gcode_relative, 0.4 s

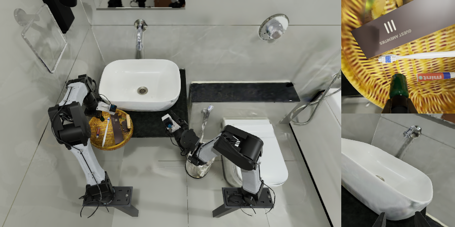R 332 39 172, 90 44 6, 38 -83 41, 34. L 383 413 83, 3 -1 -100, -100 8 -3, 17. Camera -151 20 905, 56 1 -83, 1 -100 -1

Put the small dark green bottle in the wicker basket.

T1 G91 G1 X0.2 Y0.5 Z1.1 A0.2 B-0.1 C0.0 S34.6
T2 G91 G1 X-0.2 Y-0.1 Z-12.2 A0.2 B-0.2 C0.0 S2.2
